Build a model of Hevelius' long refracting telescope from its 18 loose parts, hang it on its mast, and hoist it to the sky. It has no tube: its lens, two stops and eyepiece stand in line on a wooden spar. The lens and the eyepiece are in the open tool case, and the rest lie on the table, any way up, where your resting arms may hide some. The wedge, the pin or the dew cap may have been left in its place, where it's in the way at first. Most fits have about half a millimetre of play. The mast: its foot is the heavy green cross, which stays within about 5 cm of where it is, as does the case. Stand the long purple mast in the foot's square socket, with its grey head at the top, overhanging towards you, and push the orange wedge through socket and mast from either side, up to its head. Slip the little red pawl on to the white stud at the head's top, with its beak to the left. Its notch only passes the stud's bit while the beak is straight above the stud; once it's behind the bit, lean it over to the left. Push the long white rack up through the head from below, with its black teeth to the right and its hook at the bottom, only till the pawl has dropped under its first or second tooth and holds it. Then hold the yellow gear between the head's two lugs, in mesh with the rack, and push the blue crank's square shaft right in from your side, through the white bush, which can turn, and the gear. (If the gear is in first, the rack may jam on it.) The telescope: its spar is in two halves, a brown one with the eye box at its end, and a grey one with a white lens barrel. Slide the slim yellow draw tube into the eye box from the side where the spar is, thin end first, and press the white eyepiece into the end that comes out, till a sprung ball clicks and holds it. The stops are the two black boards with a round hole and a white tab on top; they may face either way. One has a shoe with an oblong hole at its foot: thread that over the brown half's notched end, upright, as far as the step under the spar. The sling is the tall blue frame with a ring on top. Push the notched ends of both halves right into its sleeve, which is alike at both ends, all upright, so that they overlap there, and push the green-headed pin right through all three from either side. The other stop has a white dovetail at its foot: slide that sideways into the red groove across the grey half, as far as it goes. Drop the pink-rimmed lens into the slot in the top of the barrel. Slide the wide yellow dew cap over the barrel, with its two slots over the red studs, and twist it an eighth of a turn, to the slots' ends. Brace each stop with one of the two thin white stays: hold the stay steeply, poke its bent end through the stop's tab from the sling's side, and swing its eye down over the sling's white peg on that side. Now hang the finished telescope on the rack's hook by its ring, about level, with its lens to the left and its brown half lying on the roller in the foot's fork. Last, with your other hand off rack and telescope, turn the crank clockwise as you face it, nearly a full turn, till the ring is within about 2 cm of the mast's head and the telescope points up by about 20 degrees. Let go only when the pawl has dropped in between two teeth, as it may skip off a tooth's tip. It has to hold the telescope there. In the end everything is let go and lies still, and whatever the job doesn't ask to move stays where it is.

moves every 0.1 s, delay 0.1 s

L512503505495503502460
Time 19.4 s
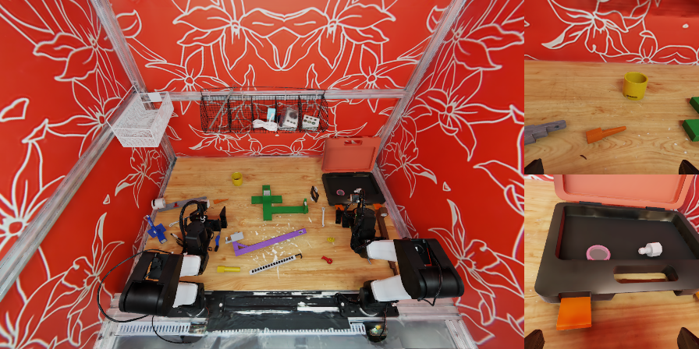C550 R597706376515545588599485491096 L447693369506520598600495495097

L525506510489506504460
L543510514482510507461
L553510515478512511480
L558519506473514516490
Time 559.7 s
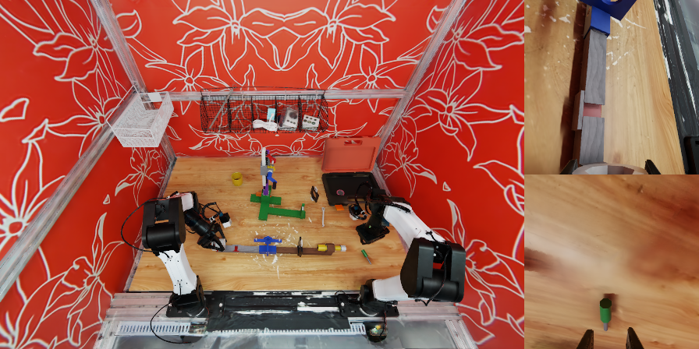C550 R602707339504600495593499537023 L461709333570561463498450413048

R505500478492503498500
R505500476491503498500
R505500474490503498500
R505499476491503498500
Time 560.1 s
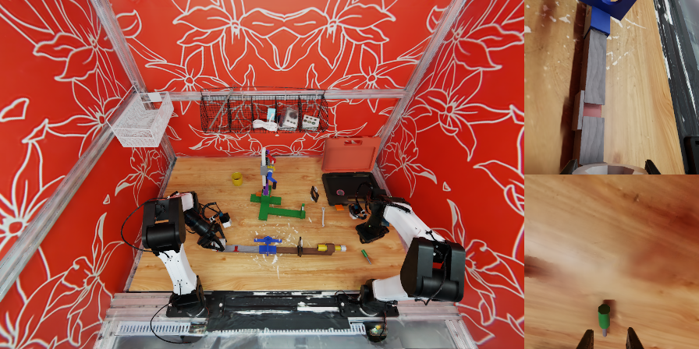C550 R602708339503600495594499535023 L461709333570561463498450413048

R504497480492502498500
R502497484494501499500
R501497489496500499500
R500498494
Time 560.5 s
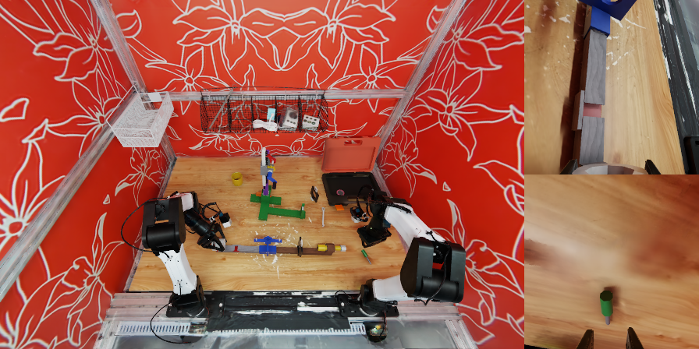C550 R603707334504599489594500534023 L461709333570561463498450413048

R500499497
hold
hold
hold
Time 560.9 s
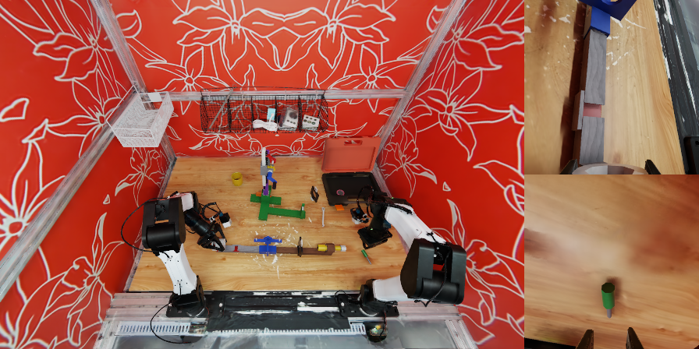C550 R603707333505599488594500534023 L461709333570561463498450413048

hold
R500507501500499500507
R500513500499499500507
R502520500499500500500
R505523502
R505519504500501500500
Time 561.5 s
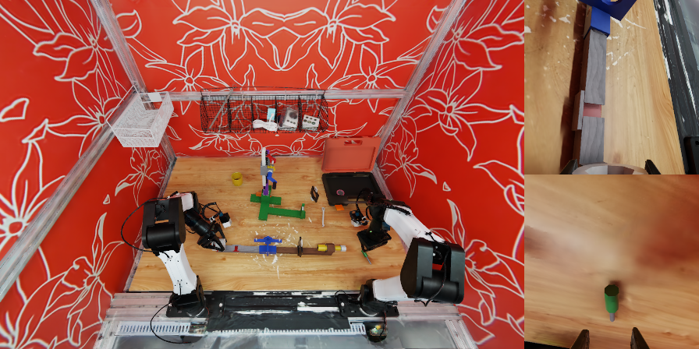C550 R603711331504599485594501533029 L461709333570561463498450413048

R505517505
R503515507
R502515505
R502513505
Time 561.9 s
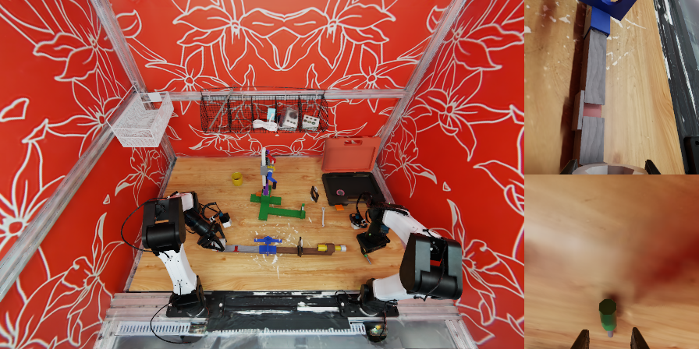C550 R604716331504599485595501532029 L461709333570561463498450413048

R502512505
R502512505
R502513503
R502512503
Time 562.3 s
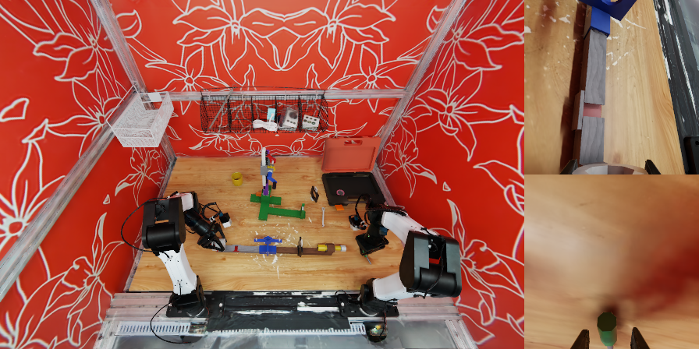C550 R604718331504599485595501531029 L461709333570561463498450413048

R502509504
R502506505
R502504505
R502504504
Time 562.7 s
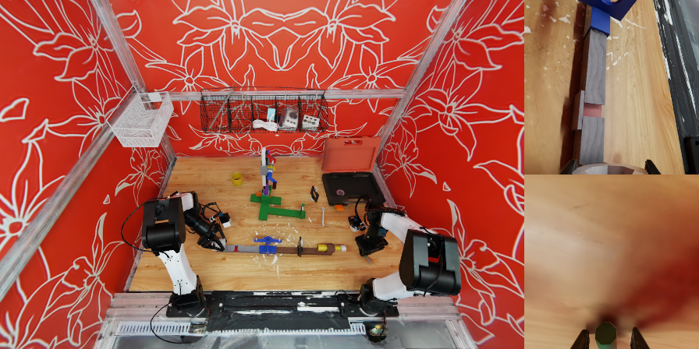C550 R604720331504599486595500531029 L461709333570561463498450413048

R502504503
R501503503
R501501502
R501501502
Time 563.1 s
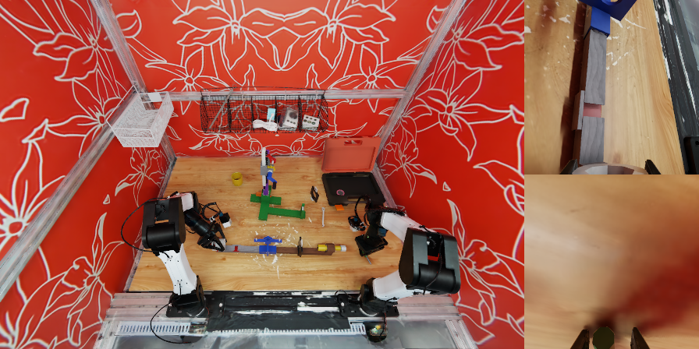C550 R604720331504599485595501532029 L461709333570561463498450413048

R501501502
R501501502
R501501502
R501501502
R501501502
R501501502
R501501502
R501501502
R498501502500499500500
R496500502501497500500
R497500502
R497500502
R498500502
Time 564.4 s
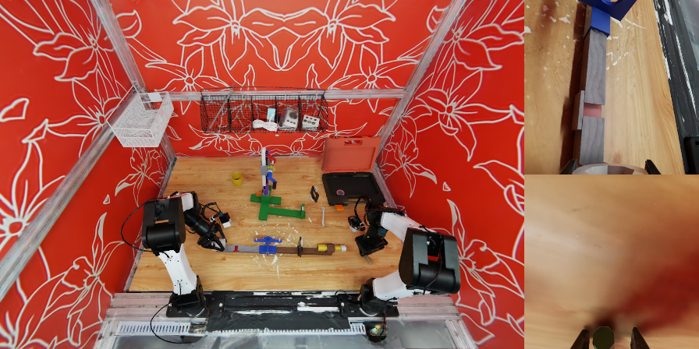C550 R604720331504599485594501533029 L461709333570561463498450413048

R498500502
R498500502
R497500502
R498500502
R498500501
hold
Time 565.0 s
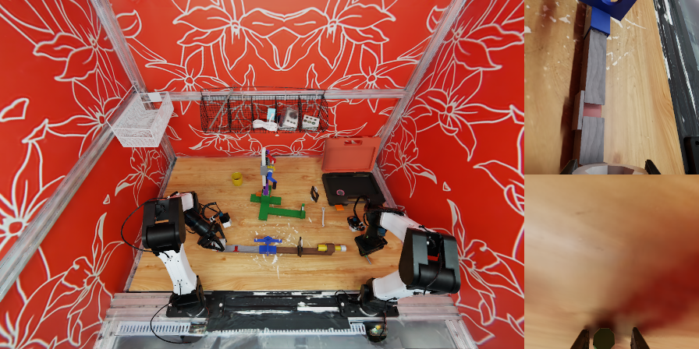C550 R604720332505599486594500535029 L461709333570561463498450413048

hold
R499500500500500501471
R499500500500501501471
R499500500500501501489
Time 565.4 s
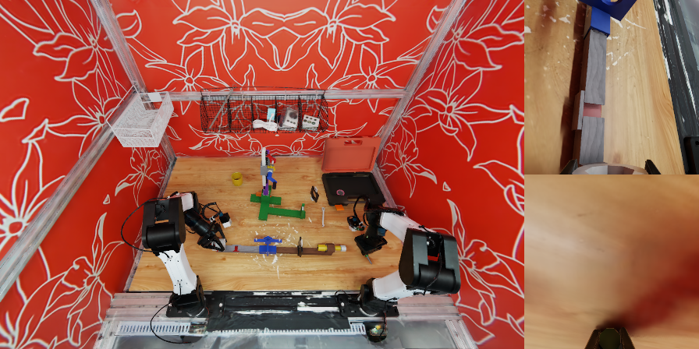C550 R604720332505599486594500535012 L461709333570561463498450413048

R499500500500501501489
R499500500500501501489
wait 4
R499489506500497500490
R498479512500493501490
R497475530501482501490
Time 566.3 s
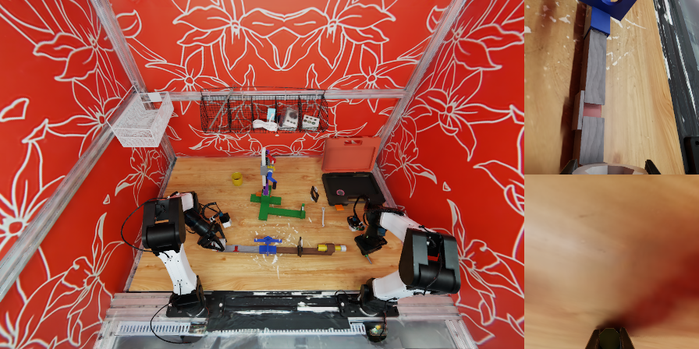C550 R604719333504599487593501536012 L461709333570561463498450413048

R496476544501471500490
R492485551500463499490
R490492551499459499490
R489498546499461498490
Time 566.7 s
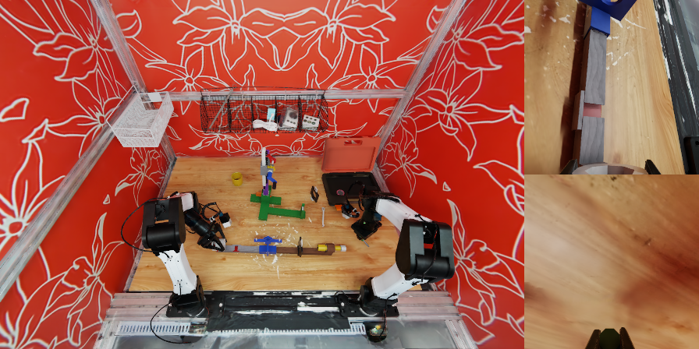C550 R600713350506600493578500562012 L461709333570561463498450413048

R490502543499463497490
R493509532499471497490
R496515526500477496490
R501511516501485496490
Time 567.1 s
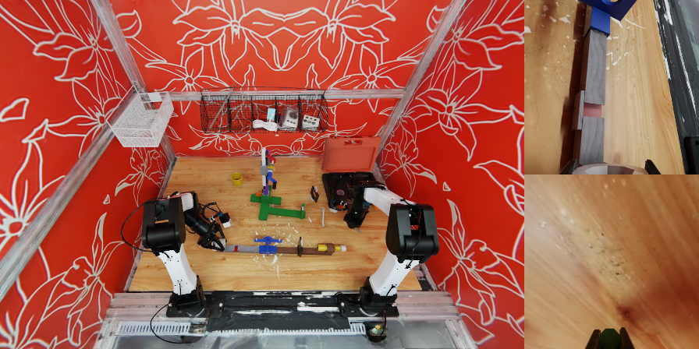C550 R595717361507600493556502583012 L461709333570561463498450413048

R503504511501491496490
R505498509502495496490
R505498506501497496490
R505497505501497497490
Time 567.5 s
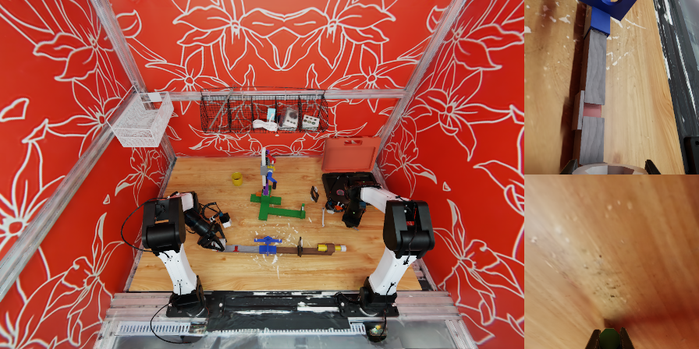C550 R595719362508600495551501586012 L461709333570561463498450413048

R504497505500497497490
R504498504500498497490
R503499503
hold
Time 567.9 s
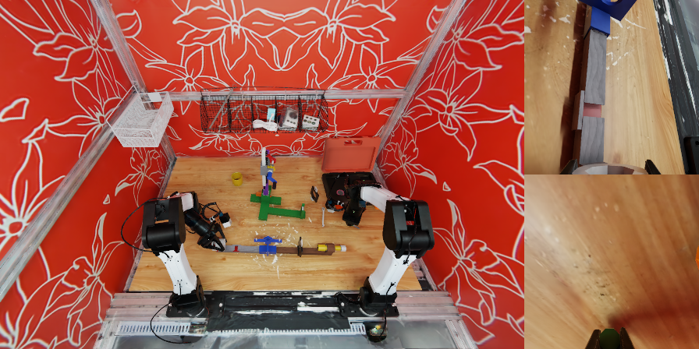C550 R596718364510599496549498587012 L461709333570561463498450413048

R500501498
hold
R499499498
hold
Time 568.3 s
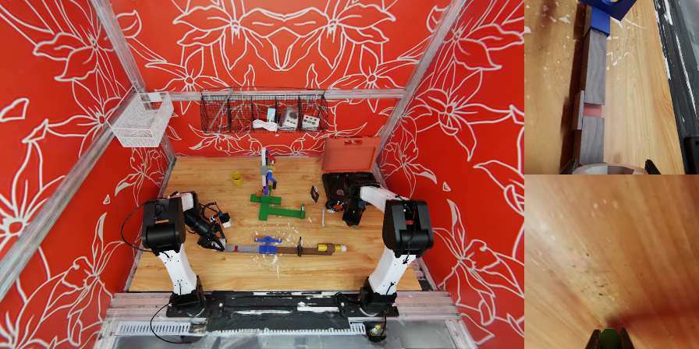C550 R596718364511599496549499587012 L461709333570561463498450413048

hold
hold
hold
hold
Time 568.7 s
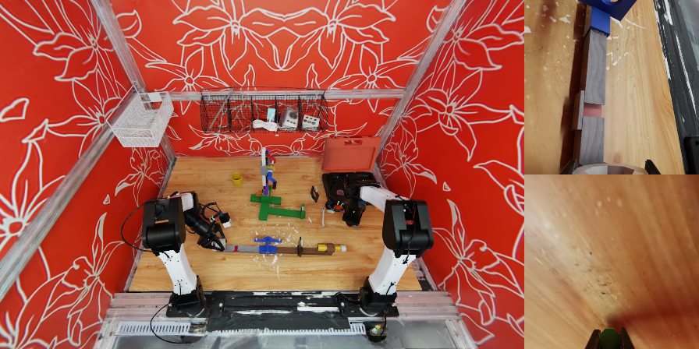C550 R596718363511599495549499587012 L461709333570561463498450413048

hold
R500502501
R500505501
R500507501
R500510502
R500511502
R501511502
R501509500
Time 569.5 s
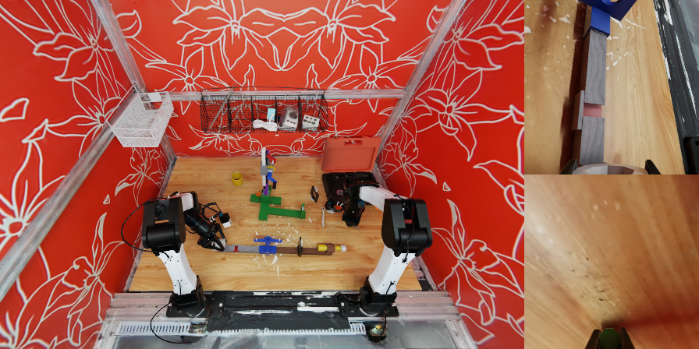C550 R596720364511599495549499587012 L461709333570561463498450413048

R500507499
R500506498
R500506497
R501506497
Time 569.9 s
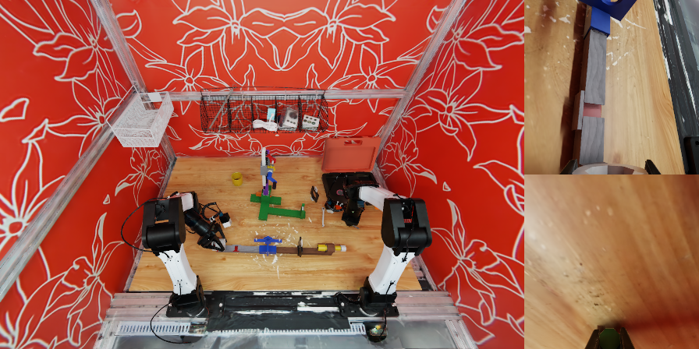C550 R596720365511599496549499587012 L461709333570561463498450413048

R501506497
R501506497
R500505496
R499505496
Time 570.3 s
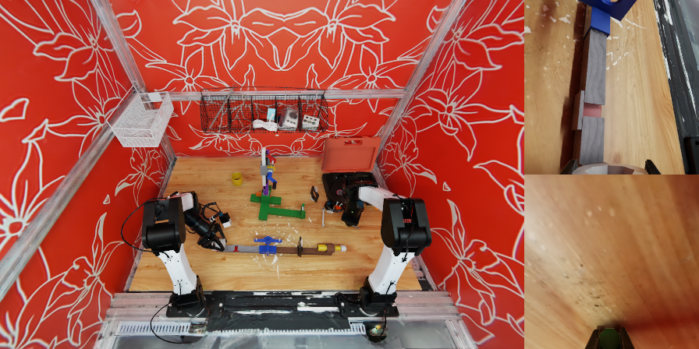C550 R596720365512599496548498588012 L461709333570561463498450413048

R499505496
R500505496
R500505496
R500505496
R500505496499501501514
R500505496499501501514
R499505496499501501512
R498505494498501502500
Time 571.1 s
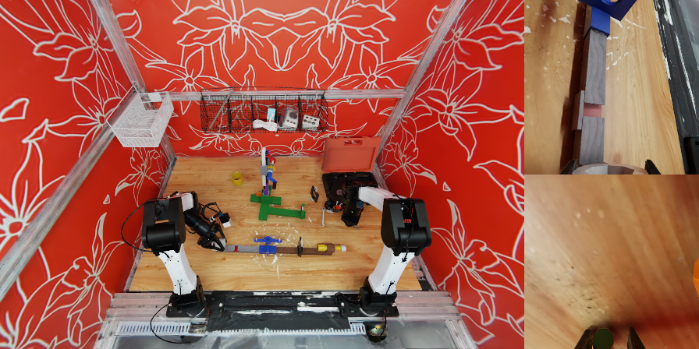C550 R597720366513599498548496588025 L461709333570561463498450413048

R497505493498501502500
R498505493497501502500
R497505493497501502500
R498505493497501502500
R497497494497501502500
R497489495497501502500
R497478497497501502500
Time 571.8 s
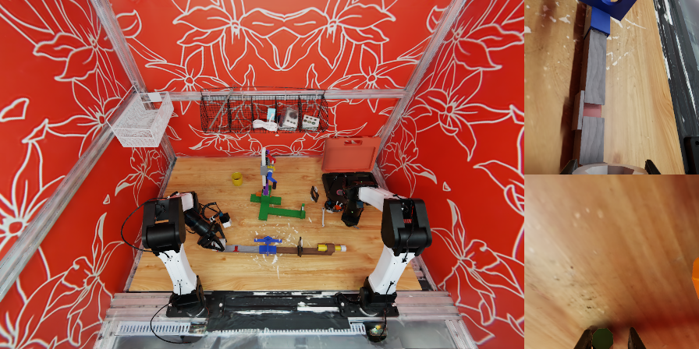C550 R597720365513599497548496588025 L461709333570561463498450413048

R497467499498501502500
R500460505
R503459504501502502500
R503468500
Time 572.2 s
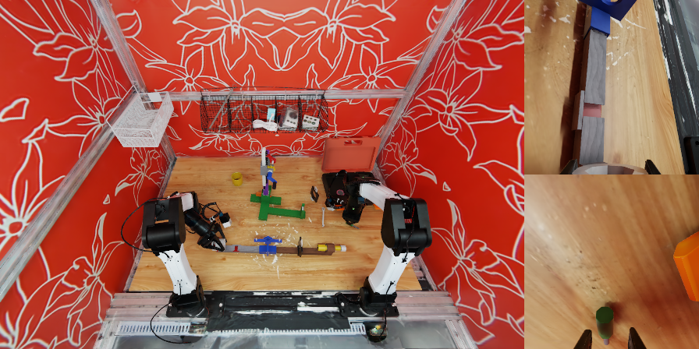C550 R596714366512599495548499588025 L461709333570561463498450413048

R502476498
R501482498
R501483500
R501483502503501501500
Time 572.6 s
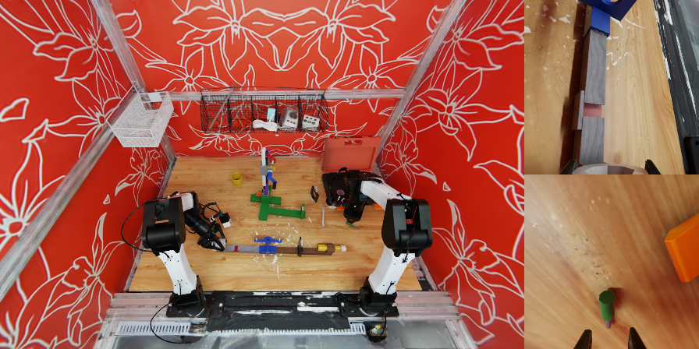C550 R596711365512599492548501587025 L461709333570561463498450413048

R501485503503501501500
R501490503
R500497501
hold
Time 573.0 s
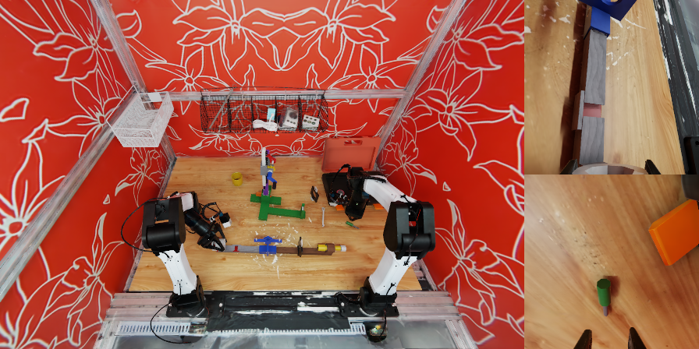C550 R597707366511599495549499587025 L461709333570561463498450413048

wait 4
R499508500
R498514500499500499500
R498522499
R498527498498500498500
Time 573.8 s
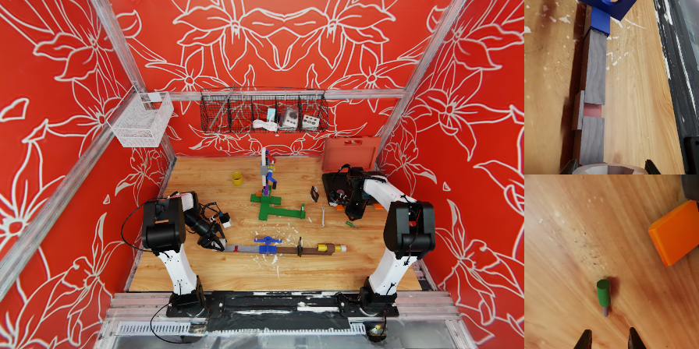C550 R597708366511599496549498587025 L461709333570561463498450413048

R499525499498500498500
R501523500
R502521501499501498500
R503521499
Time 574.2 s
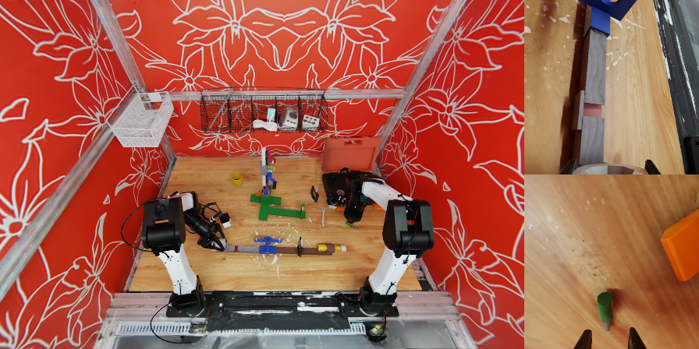C550 R597713365511599495550499587025 L461709333570561463498450413048

R503520499
R503520498
R502519499
R503520498
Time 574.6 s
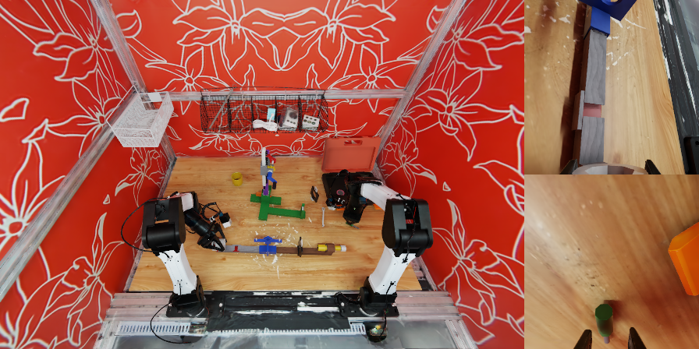C550 R597716365511599495550499587025 L461709333570561463498450413048

R503518498
R503515498
R503512498
R502511498
